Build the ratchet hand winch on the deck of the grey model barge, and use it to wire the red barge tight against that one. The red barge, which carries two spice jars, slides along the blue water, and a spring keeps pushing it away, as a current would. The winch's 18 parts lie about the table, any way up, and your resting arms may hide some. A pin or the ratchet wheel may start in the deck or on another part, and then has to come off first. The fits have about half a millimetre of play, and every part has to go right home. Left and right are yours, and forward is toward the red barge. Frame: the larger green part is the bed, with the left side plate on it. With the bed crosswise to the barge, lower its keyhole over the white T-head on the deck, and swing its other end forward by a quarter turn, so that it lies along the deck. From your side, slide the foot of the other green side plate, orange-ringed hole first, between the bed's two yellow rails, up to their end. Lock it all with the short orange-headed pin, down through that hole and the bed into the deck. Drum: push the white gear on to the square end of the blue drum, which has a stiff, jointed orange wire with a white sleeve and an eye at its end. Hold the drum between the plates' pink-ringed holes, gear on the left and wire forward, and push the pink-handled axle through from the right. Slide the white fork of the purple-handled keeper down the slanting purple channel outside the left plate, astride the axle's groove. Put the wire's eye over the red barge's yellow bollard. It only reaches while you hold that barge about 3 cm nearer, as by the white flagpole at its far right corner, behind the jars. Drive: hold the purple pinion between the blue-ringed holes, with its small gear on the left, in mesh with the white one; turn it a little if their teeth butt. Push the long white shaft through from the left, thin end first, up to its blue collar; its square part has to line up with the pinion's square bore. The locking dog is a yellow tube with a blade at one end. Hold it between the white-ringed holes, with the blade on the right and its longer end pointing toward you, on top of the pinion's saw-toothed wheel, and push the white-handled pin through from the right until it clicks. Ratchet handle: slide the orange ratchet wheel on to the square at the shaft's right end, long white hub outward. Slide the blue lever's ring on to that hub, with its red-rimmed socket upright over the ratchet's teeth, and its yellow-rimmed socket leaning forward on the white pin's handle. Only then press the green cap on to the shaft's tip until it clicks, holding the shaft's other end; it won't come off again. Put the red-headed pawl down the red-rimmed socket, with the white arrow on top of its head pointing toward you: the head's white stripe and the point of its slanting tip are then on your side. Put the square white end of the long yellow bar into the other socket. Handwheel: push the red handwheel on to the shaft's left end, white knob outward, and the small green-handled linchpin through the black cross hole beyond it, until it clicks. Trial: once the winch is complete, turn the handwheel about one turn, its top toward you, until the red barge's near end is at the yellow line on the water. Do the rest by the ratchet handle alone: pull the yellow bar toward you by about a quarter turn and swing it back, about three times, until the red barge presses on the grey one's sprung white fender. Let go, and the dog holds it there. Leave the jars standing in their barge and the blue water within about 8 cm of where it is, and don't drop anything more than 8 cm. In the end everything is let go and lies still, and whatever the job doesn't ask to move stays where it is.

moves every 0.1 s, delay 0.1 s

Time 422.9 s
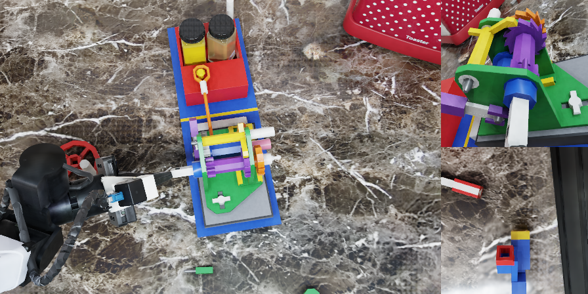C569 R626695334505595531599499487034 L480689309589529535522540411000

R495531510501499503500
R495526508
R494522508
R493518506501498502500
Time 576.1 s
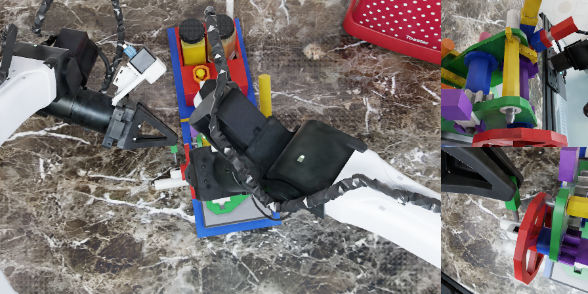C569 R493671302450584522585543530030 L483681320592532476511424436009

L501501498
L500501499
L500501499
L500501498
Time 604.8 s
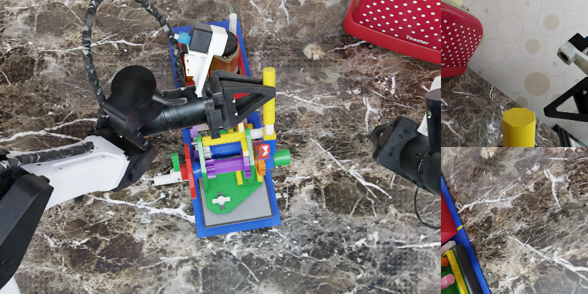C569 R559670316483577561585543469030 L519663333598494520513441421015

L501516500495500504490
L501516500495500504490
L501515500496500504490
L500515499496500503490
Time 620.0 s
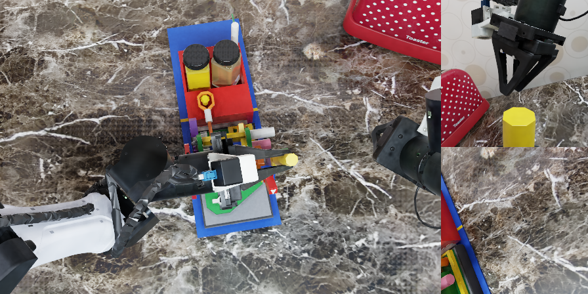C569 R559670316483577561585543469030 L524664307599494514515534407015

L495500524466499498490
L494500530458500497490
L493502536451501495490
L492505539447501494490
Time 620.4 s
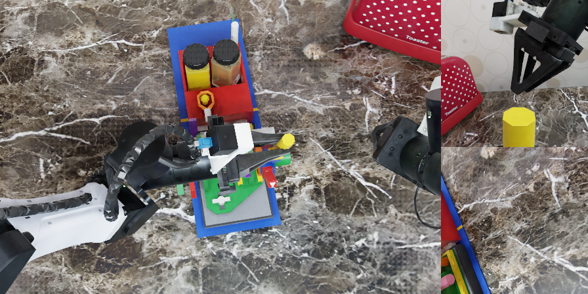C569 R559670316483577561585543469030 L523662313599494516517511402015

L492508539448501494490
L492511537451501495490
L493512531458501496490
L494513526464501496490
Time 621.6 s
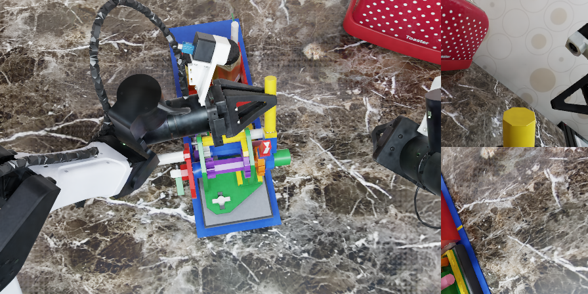C569 R559670316483577561585543469030 L520668331598497522516440421015

L498503501497502500490
L498502501497502500490
L498502501497502500490
L498502501498502500490
L498502501498502500490
L498502501498502500490
L498502501498502500490
L498502500498502500490
L498502501498502500490
L499501500499501500519
L500500500500500500519
L498499499501501500516
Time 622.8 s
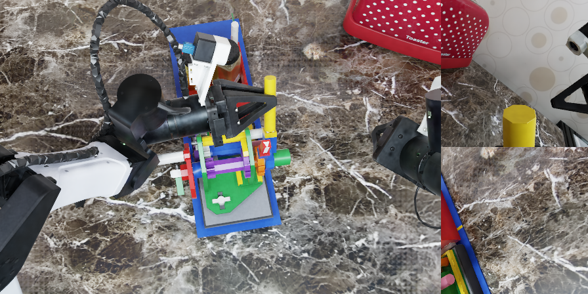C569 R559670316483577561585543469030 L520670330598500520515438423025

L492484508506497496500
L485485506505497496500
L477486504504497497500
L466489507500494499500
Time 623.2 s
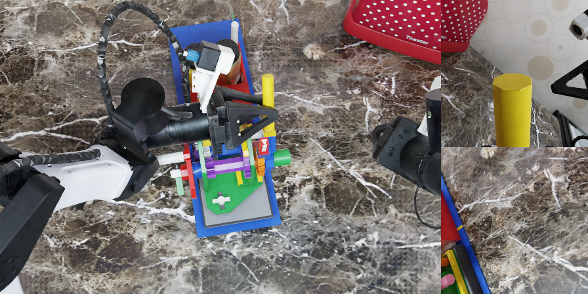C569 R559670316483577561585543469030 L519673328598501518515436424033

L459490509497491501500
L453489517491483506500
L446489525484475510500
L432484529481466513500
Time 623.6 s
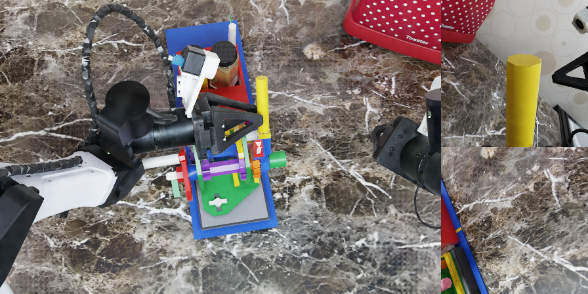C569 R559670316483577561585543469030 L513673326598507520520433429033

L421483533480460516500
L412482532483455518500
L416482526486456520500
L414486516487457522500
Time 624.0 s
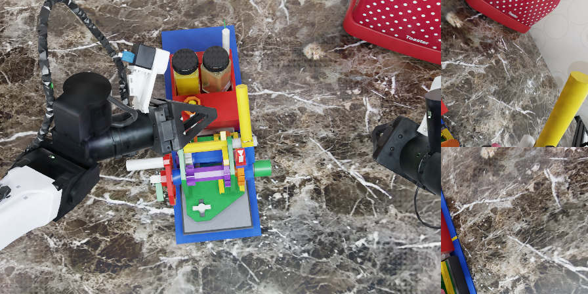C569 R559670316483577561585543469030 L494674328586533540549424458033

L410485512489458524500
L405480507492458525500
L403479500494459527500
L409479496496463526500
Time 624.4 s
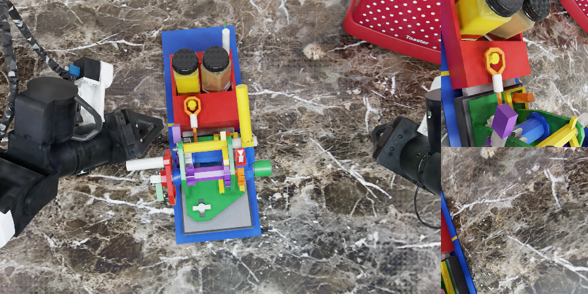C569 R559670316483577561585543469030 L472678323559563550575434493033

L415480494498467524500
L427478497502472521500
L437474500506476518500
L452468508510481513500
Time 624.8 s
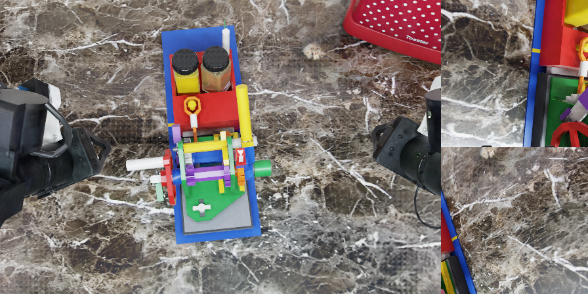C569 R559670316483577561585543469030 L452681314532582547587454520033

L461462515514484510500
L470461522517487507500
L476460525519488505500
L479460526520490504500
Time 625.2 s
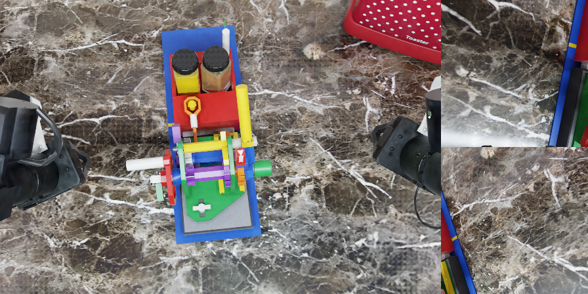C569 R559670316483577561585543469030 L446682310523587544588462528033

L481460528520490504500
L481460528520490504500
L481460529520490504500
L484464526519491503500
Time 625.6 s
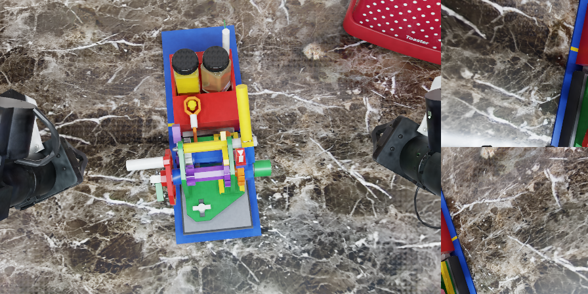C569 R559670316483577561585543469030 L444680311521586547588463529033

L488474521515493502500
L493486515509496502500
L496493510505497501500
L499496507503499501500
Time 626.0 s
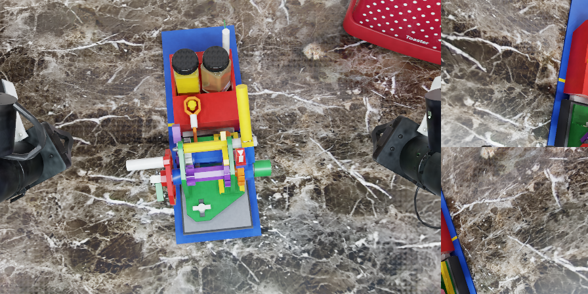C569 R559670316483577561585543469030 L441673316516580558587461529033

L500499504
hold
hold
L501501499
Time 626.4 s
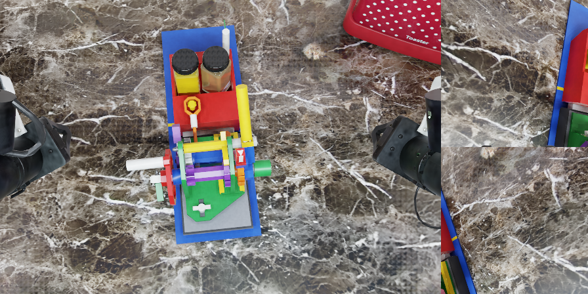C569 R559670316483577561585543469030 L441672317515578561587461529033

L501501499
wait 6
R491498500500494499500
R482496501499487499500
R471493503499478499500
R461488505500471499500
R449483506502463499500
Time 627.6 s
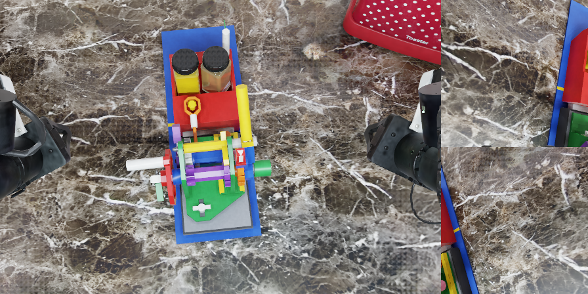C569 R555670317478579558589541478030 L441672317515578560587461529033

R440480505503457499500
R435479505504454500500
R435480504504453501500
R440482502505457502500
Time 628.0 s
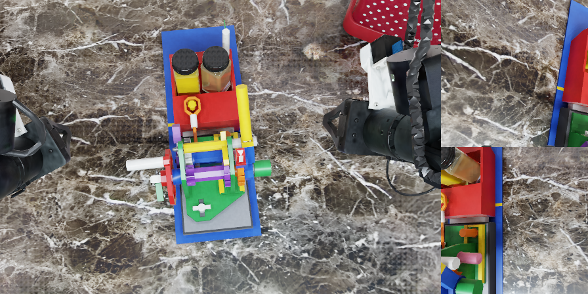C569 R539665320458578547591540514030 L441672317515578560587461529033

R445484500505460503500
R454487497504467504500
R461489496504472504500
R471492496503479503500
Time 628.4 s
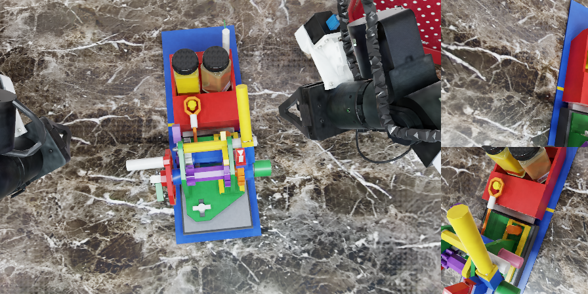C569 R524661323443575532579540546030 L441672317515578560587461529033

R477493496502484502500
R484495497500490502500
R489497496500493502500
R492498495499495502500
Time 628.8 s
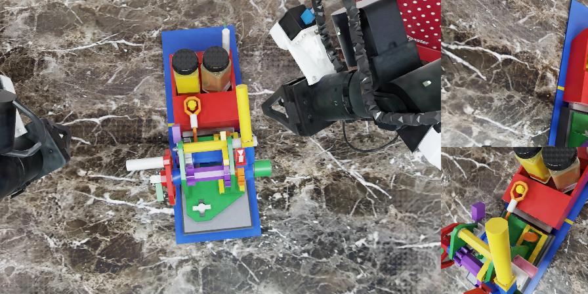C569 R519659323438574527572539557030 L441672317514578560587461530033

R493498496499496501500
R493498496499496501500
R493499496499496501500
R494499497499497501500
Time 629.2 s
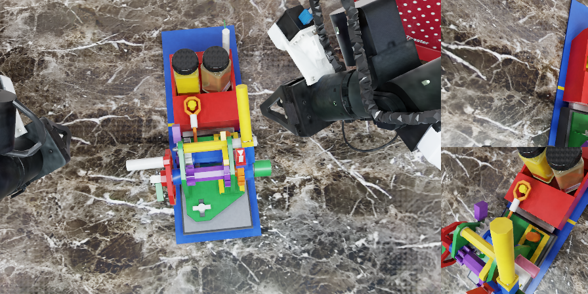C569 R518659323438574526571540558030 L441672317514579560587461530033

R497499498
R498499499
hold
hold
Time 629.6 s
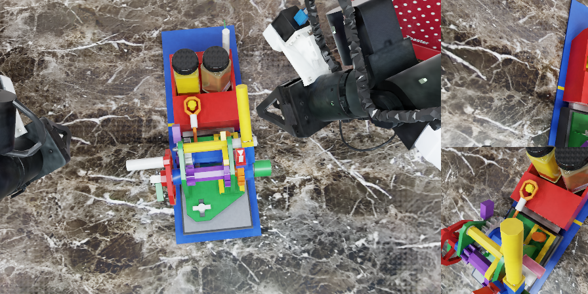C569 R517659322437574524569541559030 L441672317514579560587461530033

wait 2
R511502503502504498500
R521504506504508495500
R538509505507514491500
R554512503509518488500
R569514499512524485500
